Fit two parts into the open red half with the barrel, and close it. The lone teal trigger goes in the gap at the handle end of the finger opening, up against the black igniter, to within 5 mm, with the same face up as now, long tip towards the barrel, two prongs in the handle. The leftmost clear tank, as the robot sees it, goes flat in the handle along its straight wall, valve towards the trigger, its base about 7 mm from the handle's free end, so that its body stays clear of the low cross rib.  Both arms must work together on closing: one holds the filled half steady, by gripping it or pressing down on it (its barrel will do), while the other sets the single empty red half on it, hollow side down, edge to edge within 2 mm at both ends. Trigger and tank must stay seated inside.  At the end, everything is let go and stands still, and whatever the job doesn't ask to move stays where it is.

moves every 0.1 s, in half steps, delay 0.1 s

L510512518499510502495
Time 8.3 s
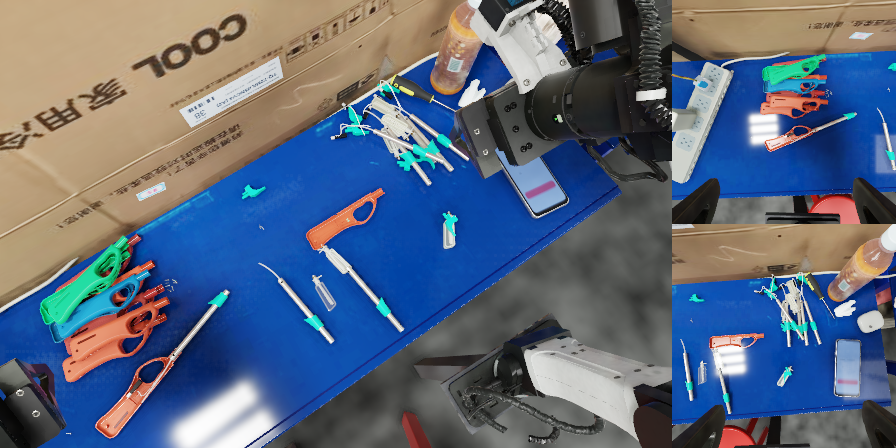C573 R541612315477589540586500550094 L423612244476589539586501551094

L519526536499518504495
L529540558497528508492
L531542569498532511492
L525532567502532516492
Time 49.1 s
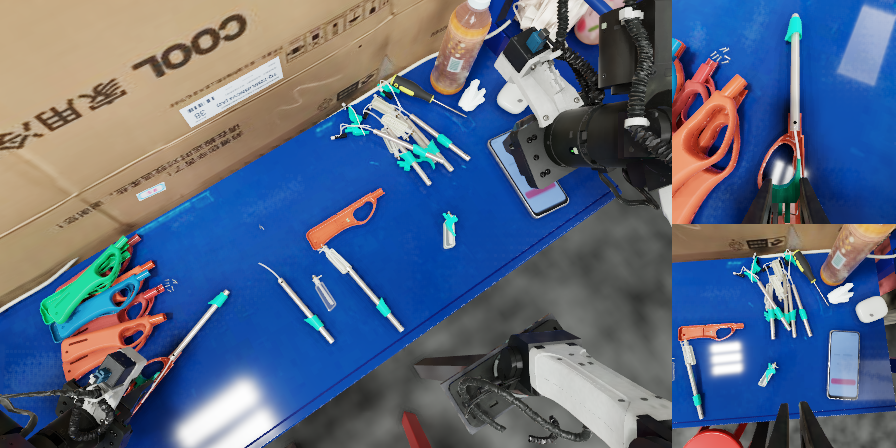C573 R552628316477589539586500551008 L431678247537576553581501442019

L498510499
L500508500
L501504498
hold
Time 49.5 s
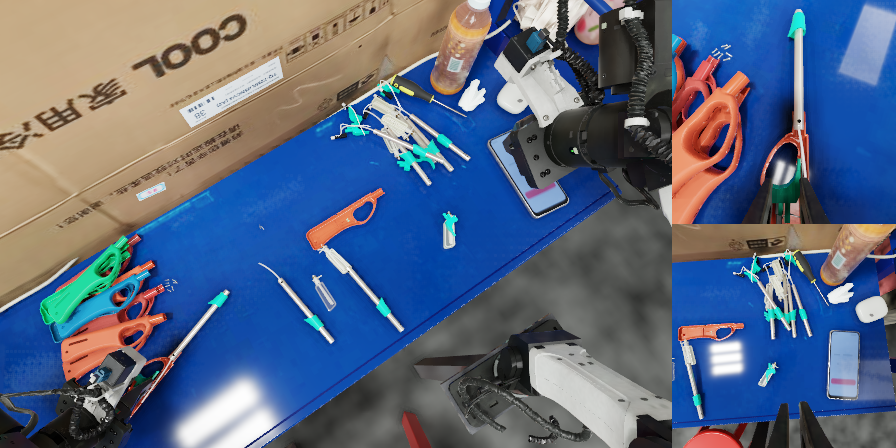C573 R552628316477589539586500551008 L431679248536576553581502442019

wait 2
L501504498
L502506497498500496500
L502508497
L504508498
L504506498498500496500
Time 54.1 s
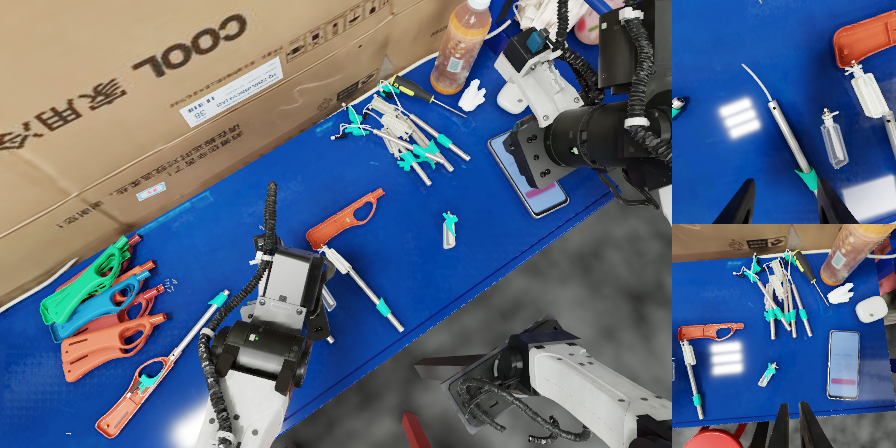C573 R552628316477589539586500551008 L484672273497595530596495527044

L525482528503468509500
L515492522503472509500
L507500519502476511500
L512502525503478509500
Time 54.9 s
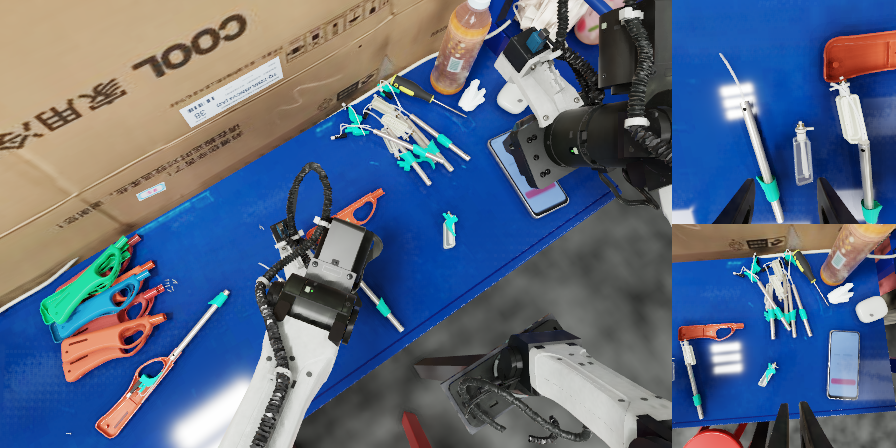C573 R552628316477589539586500551008 L492675277490597522589499546044

L511496524508488510500
L507494522508488510500
L502492518509492508500
L500488519509494508500
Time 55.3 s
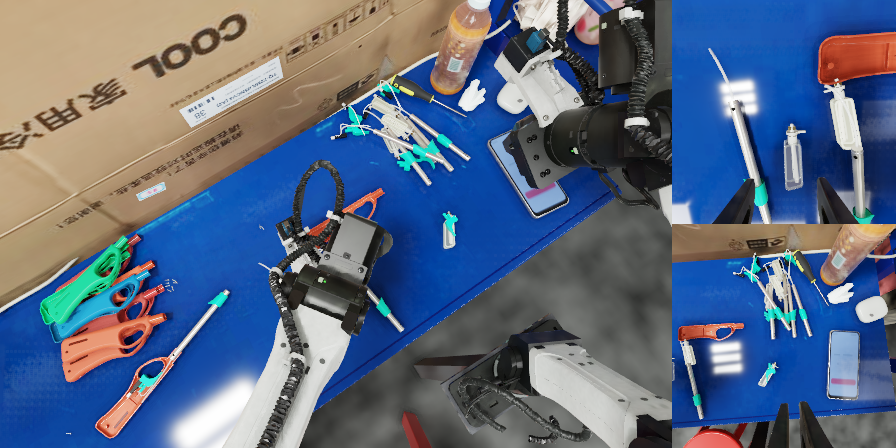C573 R552628316477589539586500551008 L494676278489597520587499549044

L498486518509494508500
L498486518509496508500
L498486518509496508500
L500490514509496508500
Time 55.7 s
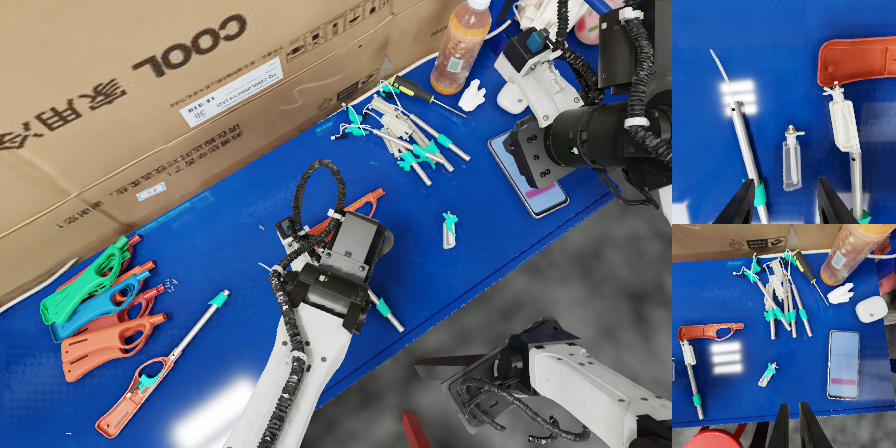C573 R552628316477589539586500551008 L494675279488597521587499550044

L499494509506498506500
L499498504
L498498503
hold
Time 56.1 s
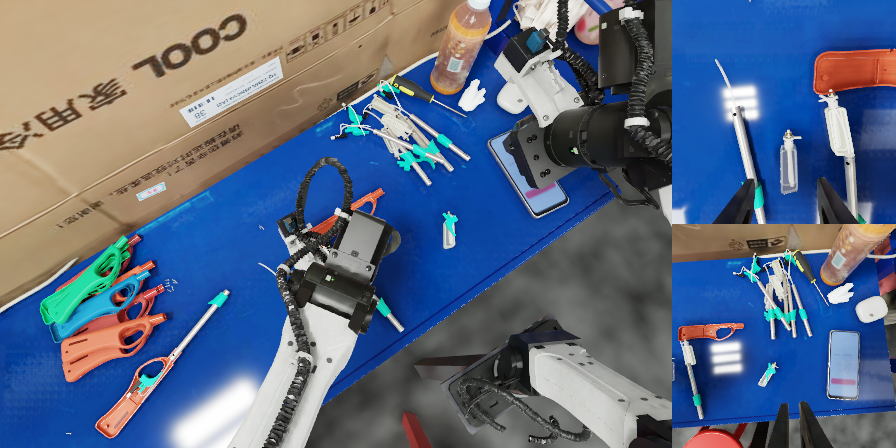C573 R552628316477589539586500551008 L494675280485596524586501551044

hold
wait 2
L504514501500498500495
L509524501500498500495
L509532501500496500494
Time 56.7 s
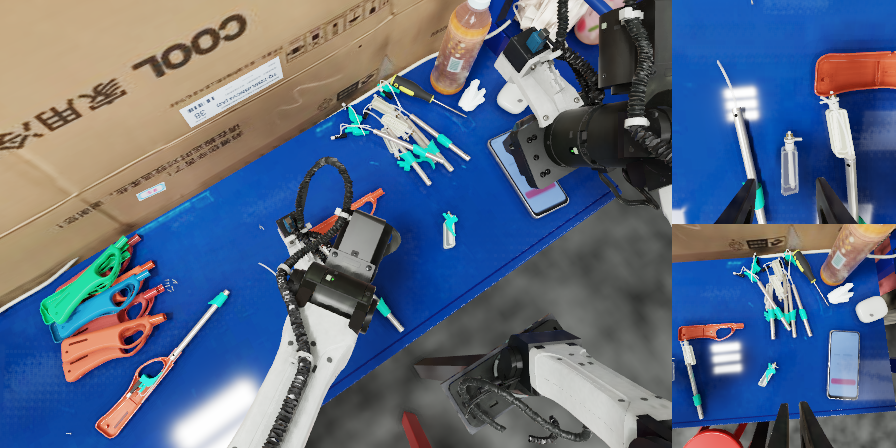C573 R552628316477589539586500551008 L494675280484596523586501551041

L507528500
L504526501
L503526499
L499530497
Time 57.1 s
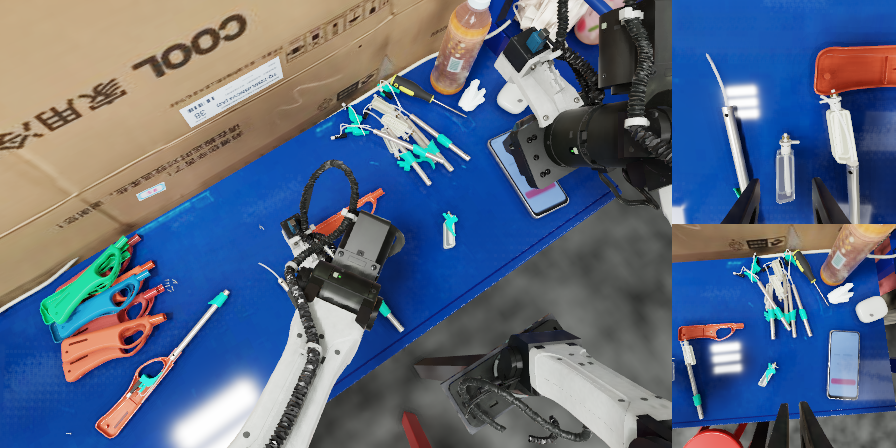C573 R552628316477589539586500551008 L495678280484596523585502553037

L499532494
L498532492
L497532493
L497528493
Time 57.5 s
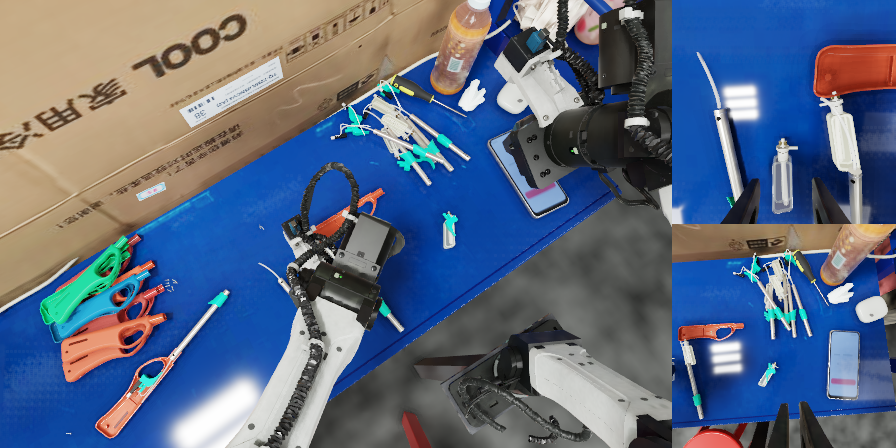C573 R552628316477589539586500551008 L495680280484596523585501553037

L497524493500500500495
L497518493500500500495
L498516492500500500492
L498516492500500500492
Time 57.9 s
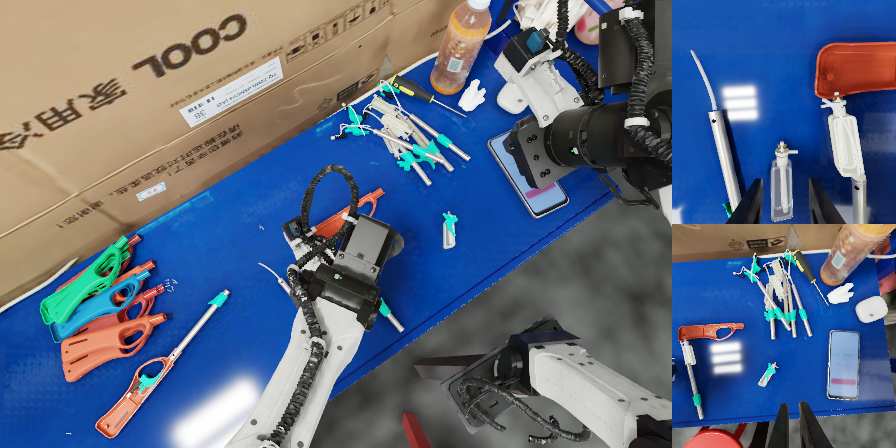C573 R552628316477589539586500551008 L495681281484596523585501553031

L497516491500500500492
L497512493500500500492
L501504498500500500492
L503498502501500498492
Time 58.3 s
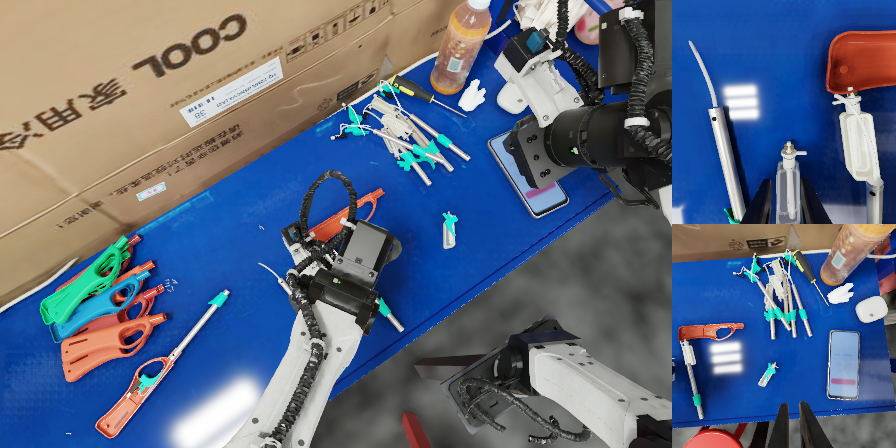C573 R552628316477589539586500551008 L495683279484596523585502553019

L502498501500502500492
L500498500500500500493
L500500500500500500494
L500500500500500500495
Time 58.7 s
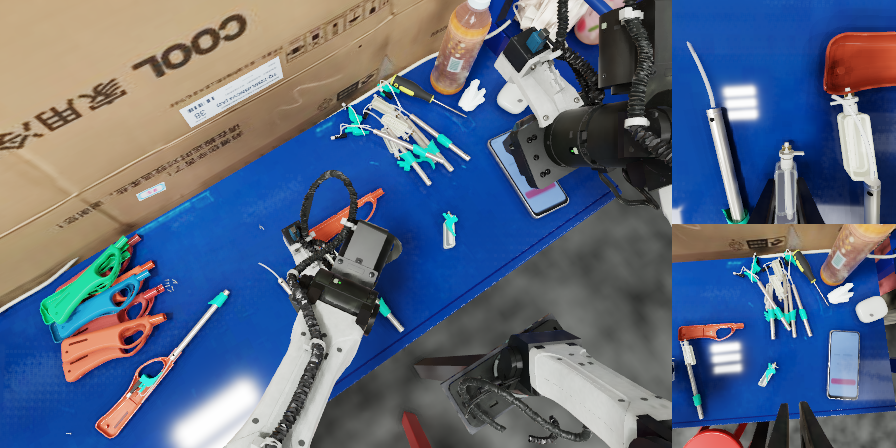C573 R552628316477589539586500551008 L495683279484596523585501553015

L500500500500500500506
hold
hold
hold
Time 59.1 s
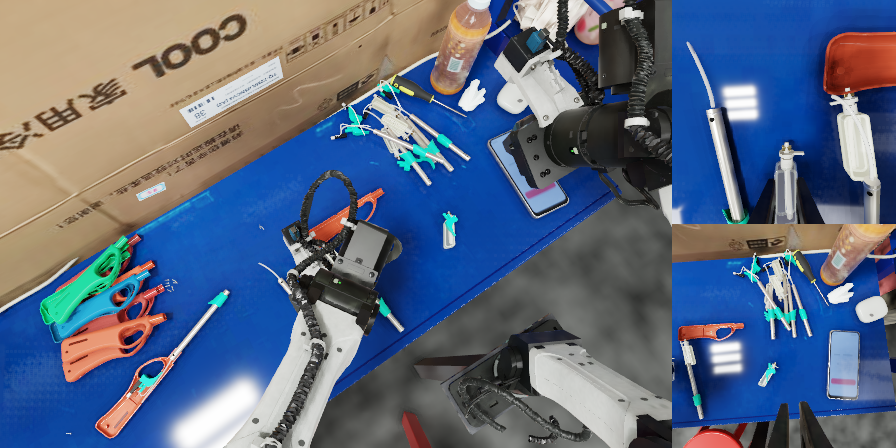C573 R552628316477589539586500551008 L495683279484596523585501553015

hold
L497472498500502500500
L492446495500504500500
L464420479501518503500
L435394464502532504500
L420392454503540502500
L412416444498542503500
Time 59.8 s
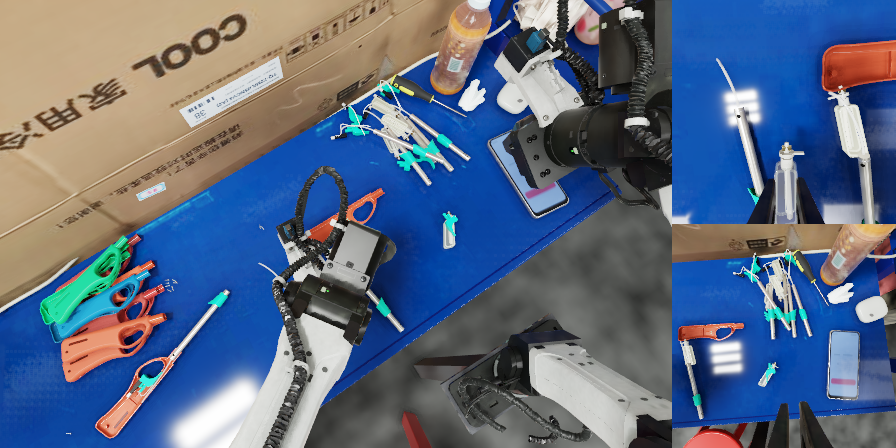C573 R552628316477589539586500551008 L490674278485595527589501546015

L425446439491544506500
L432468436489546505500
L432476436491548503500
L439478443493544500500
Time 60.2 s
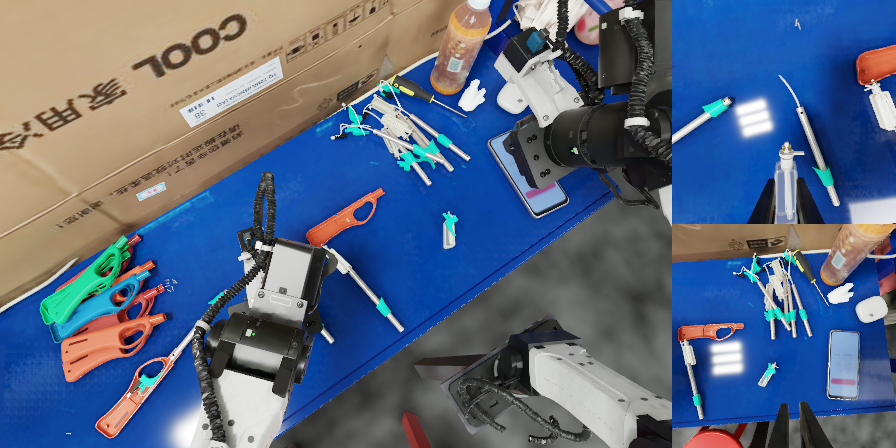C573 R552628316477589539586500551008 L477665271486594529595505531015

L443480445496548499500
L444484447496550499500
L449488450497548498500
L451486451498548499500
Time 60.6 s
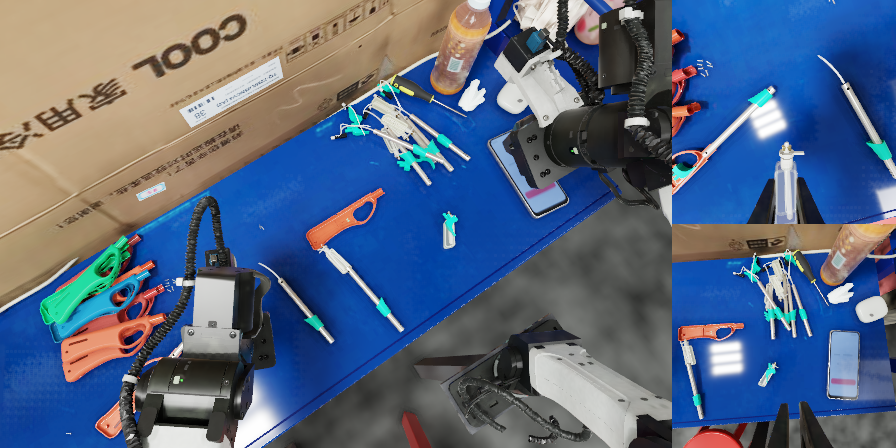C573 R552628316477589539586500551008 L464664263487595529598509515015

L449488450499552497500
L455488451499548497500
L455488451501552498500
L458488451501556498500
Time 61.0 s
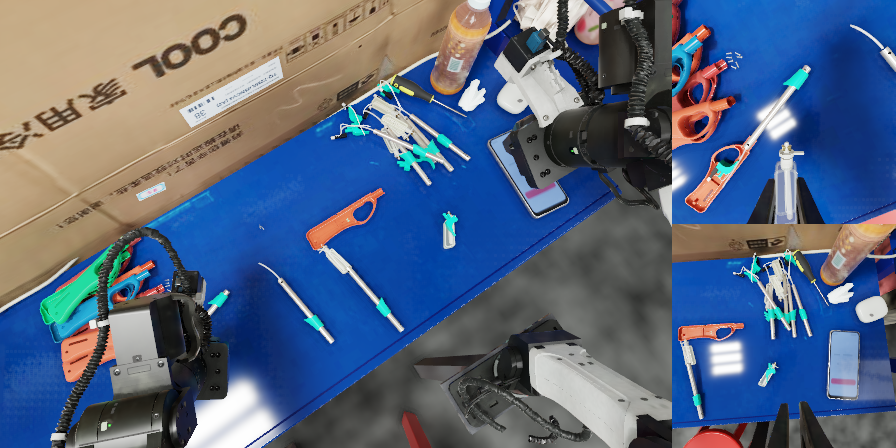C573 R552628316477589539586500551008 L452663256490595529599511499015

L461490453502552497500
L461496453502552497500
L463504454503556495500
L466506456503552495500
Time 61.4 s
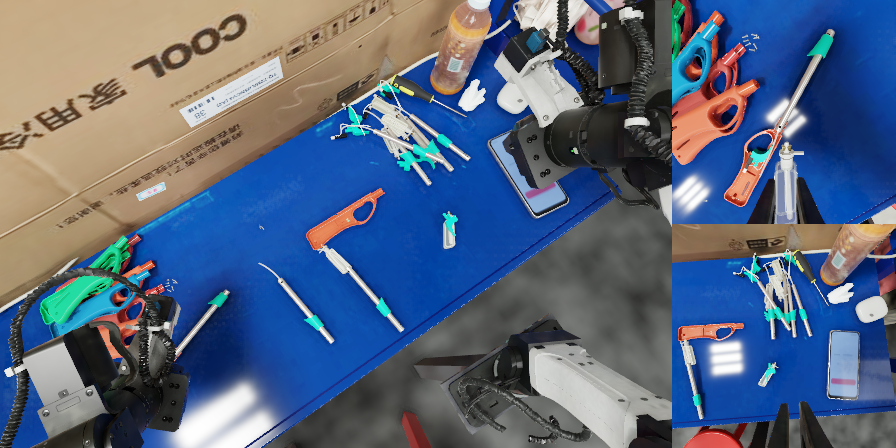C573 R552628316477589539586500551008 L441663249493595529597513482015

L467516459505554496500
L469526463504554493500
L470534466504552493500
L487524480507542493500
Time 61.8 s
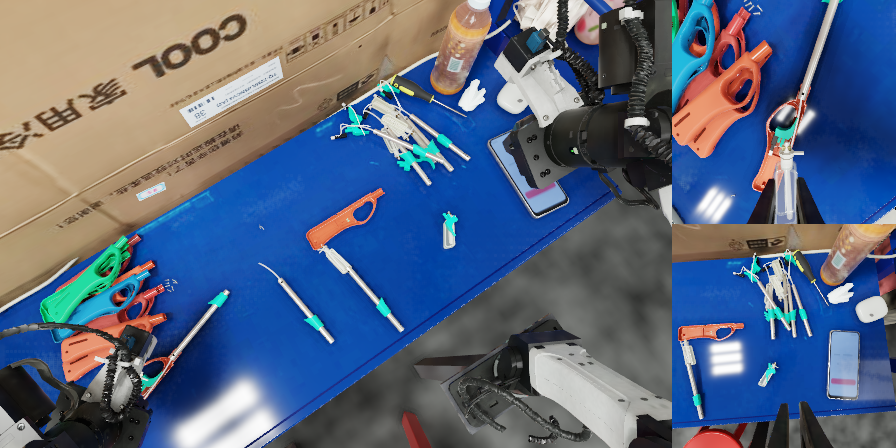C573 R552628316477589539586500551008 L431666241497596528593513465015

L496522492511538495500
L497520498512530496500
L493524500511524495500
L494520501513520494500
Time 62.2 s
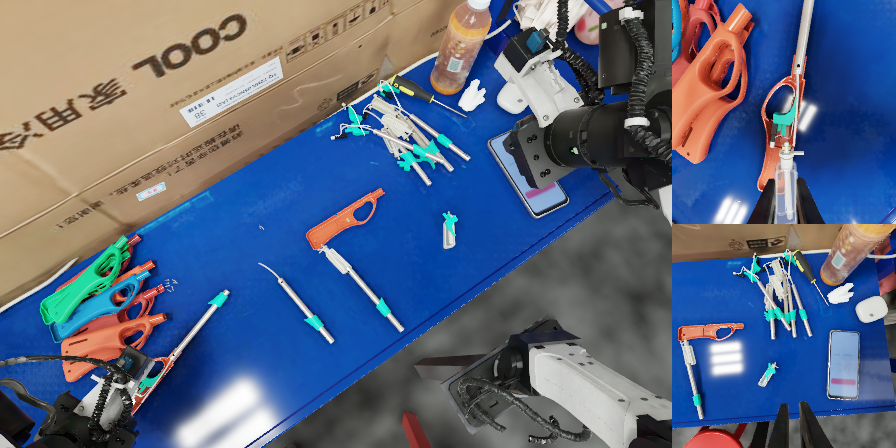C573 R552628316477589539586500551008 L427672237502597526586512451015

L497514505513518494500
L498512506513514494500
L500510507513512494500
L501510506512510493500
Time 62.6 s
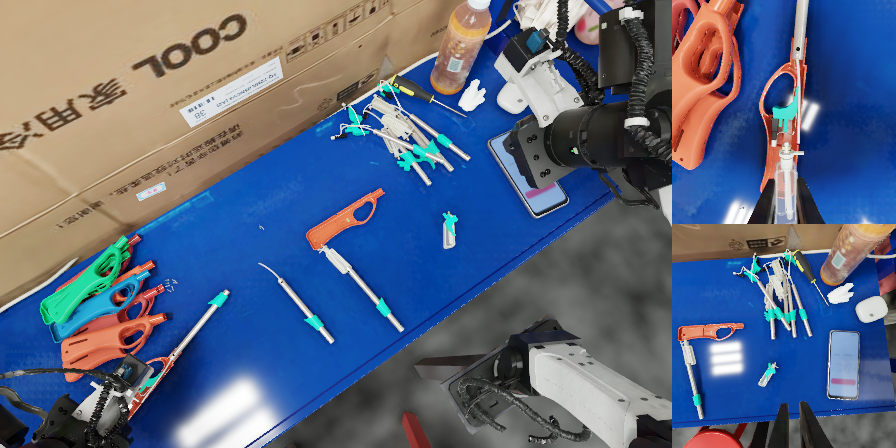C573 R552628316477589539586500551008 L425675236503596526583512446015

L501510503512510493500
L502508504512510493500
L506504506512508493500
L509500508512506493500
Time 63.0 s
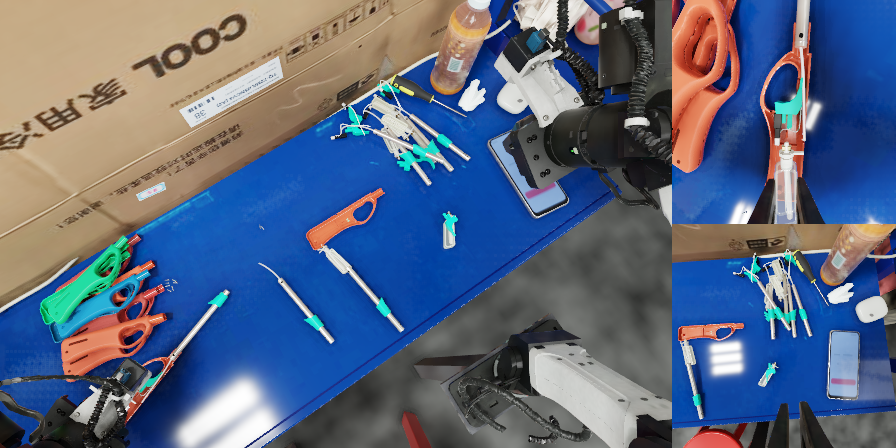C573 R552628316477589539586500551008 L424676236503596526582513444015

L511498509512504493500
L512496508513504492500
L512496508511504491500
L513496509511502491500
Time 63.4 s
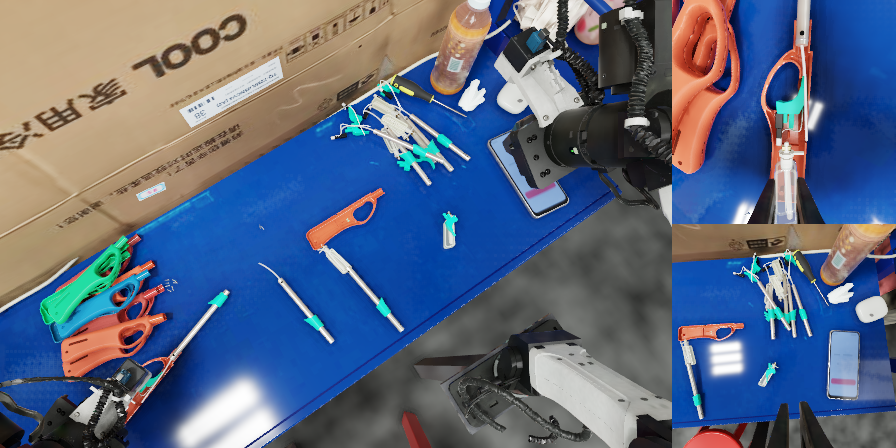C573 R552628316477589539586500551008 L423677236502596527581514443015

L513496509510502492500
L511498505506502494500
L508498503
L504498501
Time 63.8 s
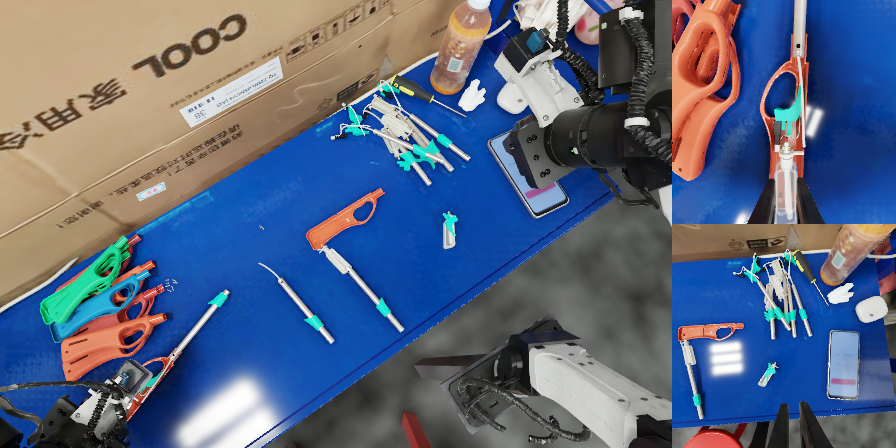C573 R552628316477589539586500551008 L424676237505595531581514443015

hold
hold
hold
hold
R491508499500490500540 L492504495
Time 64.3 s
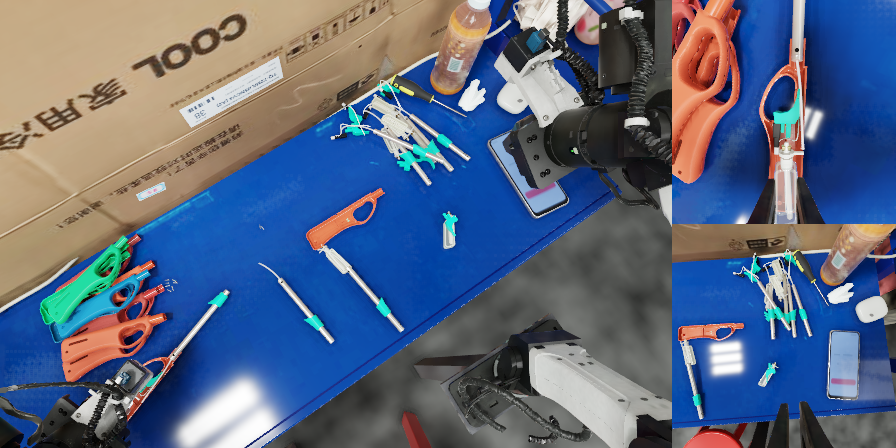C573 R552628316477589539586500551008 L425676237506595531581514443015

R479518498500480500540 L481510492
R464532496499466497539 L483516493
R452544497498452499519 L487522498
R441548499500444500510 L491518503
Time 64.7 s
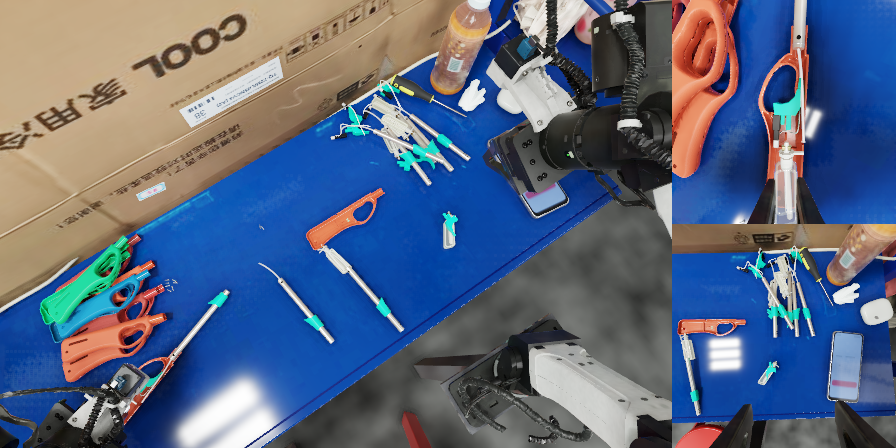C573 R550630315475590536582499557061 L424678236507595531581513443015

R438548503502442501500 L492512504
R435548500503440499500 L492506504
R435546500504438501500 L492506504
R436548499503438502500 L492506504
